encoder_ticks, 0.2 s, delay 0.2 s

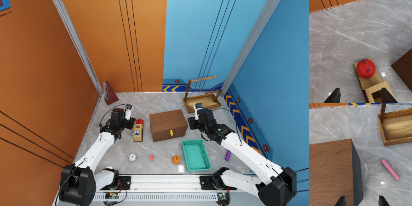R joints 29 64 54 -30 12 19, 313 -175 202, 74 16 -65, 12 -99 -10, 41. L joints -11 67 45 -17 7 8, 347 221 164, 73 -26 -63, -35 -94 -2, 51. Camera -127 59 879, 65 1 -76, 0 -100 -1
2376,2782,2660,1703,2189,2261,41,1924,2816,2559,1858,2128,2134,51

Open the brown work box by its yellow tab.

2649,2932,2832,1447,2283,2486,40,1903,2850,2628,1750,2150,2152,50
